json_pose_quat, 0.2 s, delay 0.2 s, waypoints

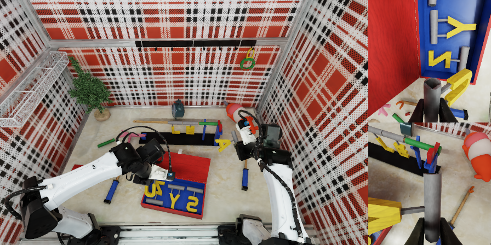R 298 -297 233, 66 25 -71, 34 -94 -1, 19. L 196 74 164, 21 -11 -97, -95 20 -23, 19. Camera -124 -61 882, 65 -1 -76, -1 -100 0
{"right": {"position": [0.298, -0.297, 0.233], "rotation": [0.069, -0.911, -0.159, -0.375], "gripper": 0.019}, "left": {"position": [0.196, 0.074, 0.164], "rotation": [0.048, -0.622, 0.773, -0.110], "gripper": 0.019}}

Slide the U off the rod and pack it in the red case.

{"right": {"position": [0.298, -0.297, 0.234], "rotation": [0.069, -0.910, -0.159, -0.377], "gripper": 0.014}, "left": {"position": [0.188, 0.065, 0.163], "rotation": [0.039, -0.628, 0.772, -0.093], "gripper": 0.016}}
